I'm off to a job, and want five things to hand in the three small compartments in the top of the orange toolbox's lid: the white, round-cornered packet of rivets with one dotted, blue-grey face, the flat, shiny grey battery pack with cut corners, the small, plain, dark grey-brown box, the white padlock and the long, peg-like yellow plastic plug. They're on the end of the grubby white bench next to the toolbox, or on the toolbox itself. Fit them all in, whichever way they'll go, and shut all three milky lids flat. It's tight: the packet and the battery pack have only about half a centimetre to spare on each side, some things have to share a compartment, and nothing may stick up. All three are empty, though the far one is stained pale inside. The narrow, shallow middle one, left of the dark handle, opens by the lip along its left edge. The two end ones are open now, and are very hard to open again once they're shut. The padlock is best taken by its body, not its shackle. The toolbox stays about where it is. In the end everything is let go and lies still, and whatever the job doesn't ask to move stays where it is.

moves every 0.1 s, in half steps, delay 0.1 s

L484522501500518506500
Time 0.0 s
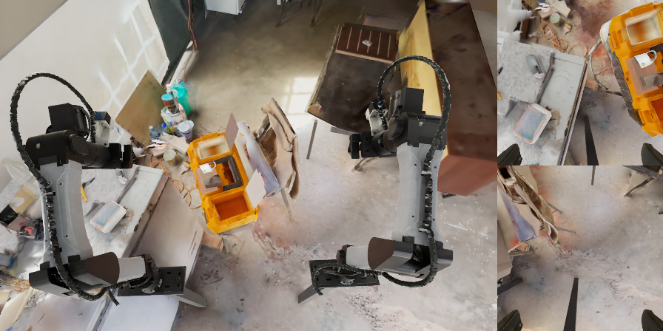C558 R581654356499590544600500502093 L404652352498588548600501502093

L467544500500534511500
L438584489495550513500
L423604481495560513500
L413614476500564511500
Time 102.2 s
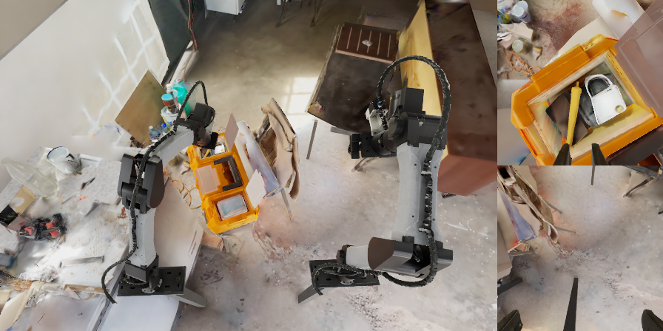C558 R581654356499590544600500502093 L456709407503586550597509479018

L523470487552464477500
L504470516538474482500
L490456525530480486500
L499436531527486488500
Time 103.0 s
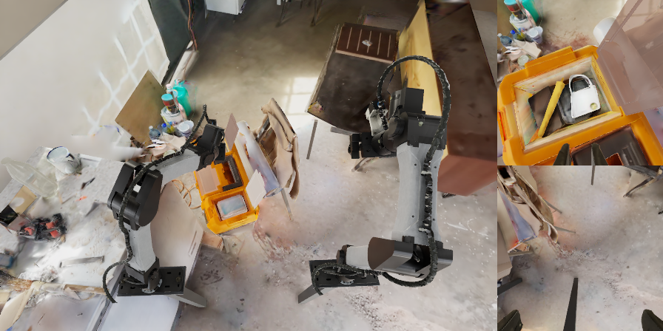C558 R581654356499590544600500502093 L462708402500573569600503496018

L500468508510498496500
L500488503
L500504500
L499510496
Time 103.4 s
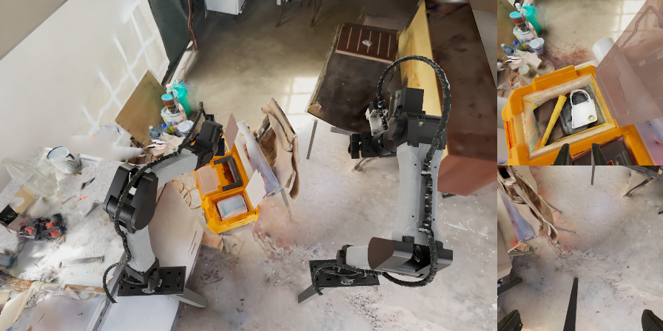C558 R581654356499590544600500502093 L462702403501568573600501498018

L499510496
L499510496
L500506497
L500504500
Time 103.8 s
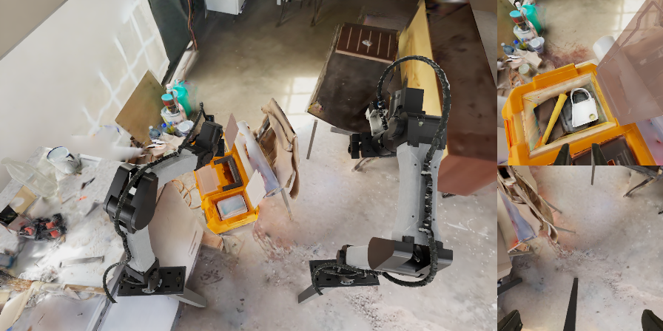C558 R581654356499590544600500502093 L462703403501569573600501498018

hold
L500504500
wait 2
L518492499511484503526
L535478500525466504526
L582474492531460507514
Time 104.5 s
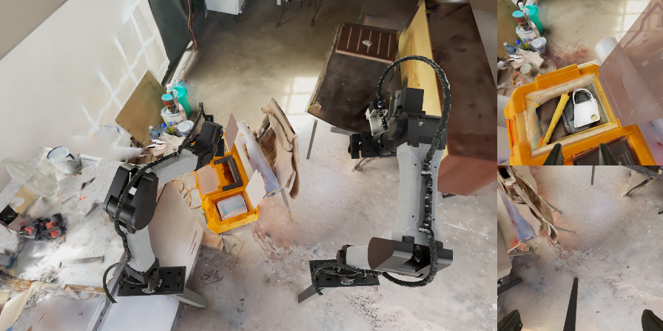C558 R581654356499590544600500502093 L462702402496566575600502504043

L628474488534462507500
L647482509525474507500
L640494526517480506500
L608502547507488505500
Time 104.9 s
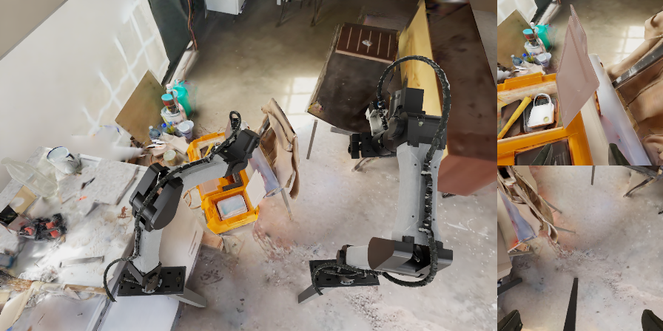C558 R581654356499590544600500502093 L491698402490555583599502510043

L572508561501494504500
L522502580500496503500
L492496597503498500500
L451492583504498499500
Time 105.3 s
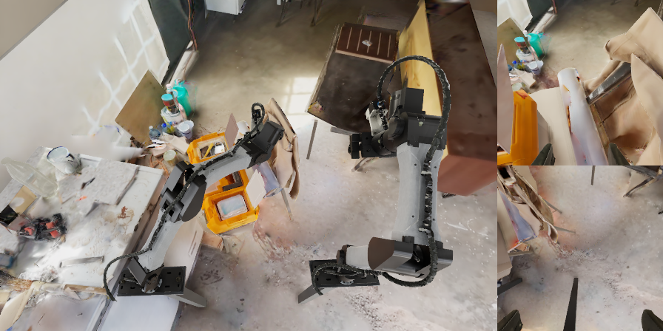C558 R581654356499590544600500502093 L502696414490551585599498513043

L425492560504500499500
L416496518
L417480487503508500500
L414452468506508497500
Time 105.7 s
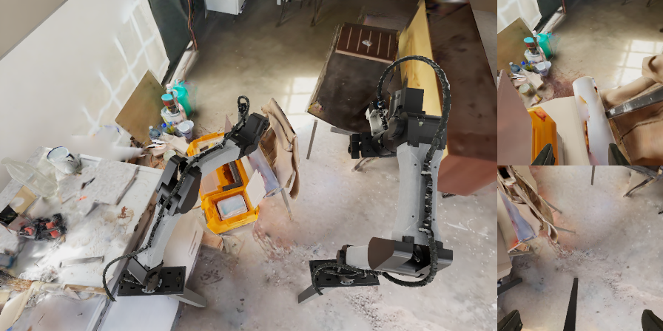C558 R581654356500590544600500502093 L487702420485554583599501517043

L409436469509508495500
L418448467503504494500
L428472460494502497500
L481496447484500501500
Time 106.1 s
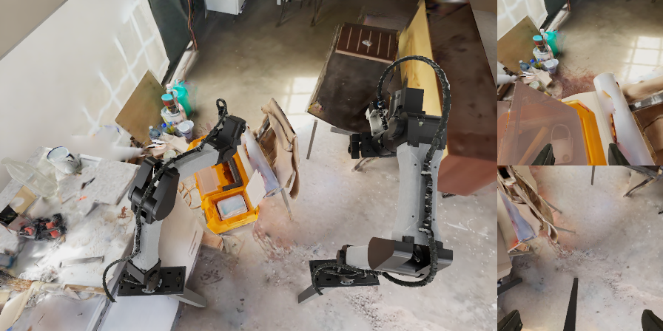C558 R581654356500590544600500502093 L469696412485555582599501517044

L527512432476500503500
L577516418466502504500
L614508406462502503500
L631504407460502504500
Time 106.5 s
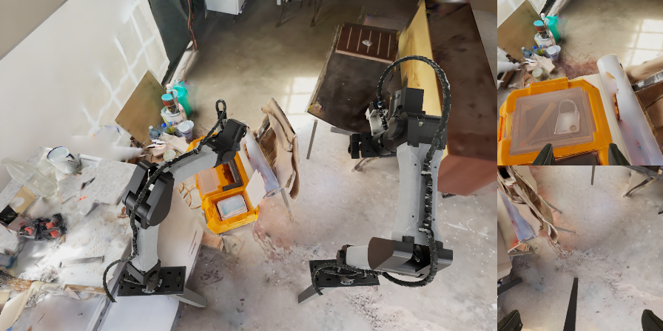C558 R581654356500590544600500502093 L475696404486563576599504515044

L625524402457500509500
L613536402457496509500
L607536404461494508500
L593532388467494503500
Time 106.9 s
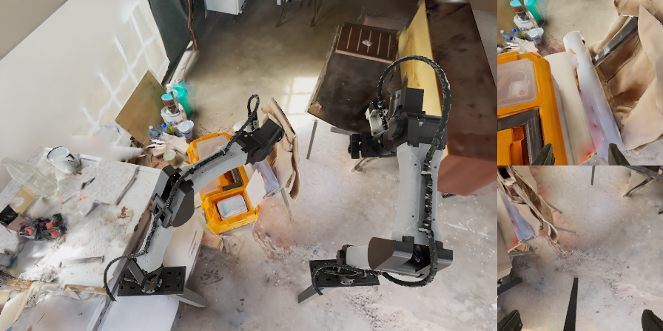C558 R581654356500590544600500502093 L502693393492573568600502510044

L575528372475494499500
L554530361477496499500
L552526368483498496500
L520518398489498494500
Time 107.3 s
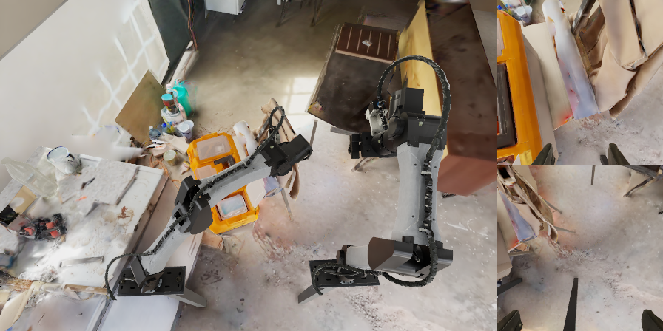C558 R581654356500590544600500502093 L520695372496579561600499508044

L485514422492498494500
L439500442495498494500
L418474467502498490500
L408466473505500487500
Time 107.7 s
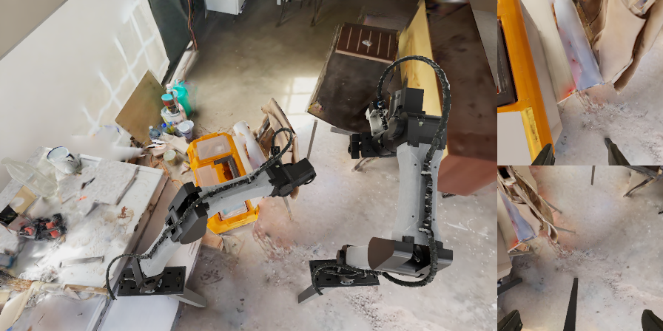C558 R581654356500590544600500502093 L515701359494583556600502507044

L406472475505502490500
L395482474503512497500
L384486471501522501500
L376466492504532504500
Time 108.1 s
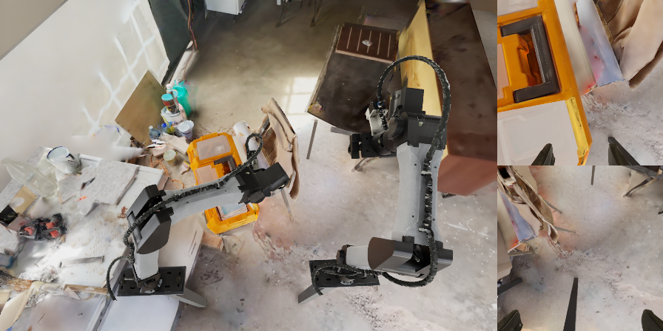C558 R581654356500590544600499502093 L493698353497582557600501505044

L379444516507538505500
L398438531508532500500
L412450529507524502500
L454478512504518504500
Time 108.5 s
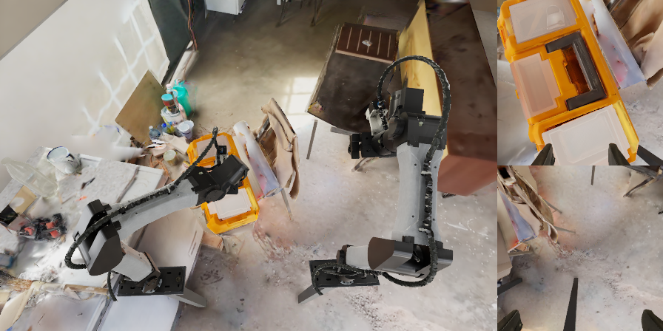C558 R581654356500590544600499502093 L472688357503579561600499496044

L484498501500516506500
L504506496498512504500
L506506495497510503500
L506504495499506501500
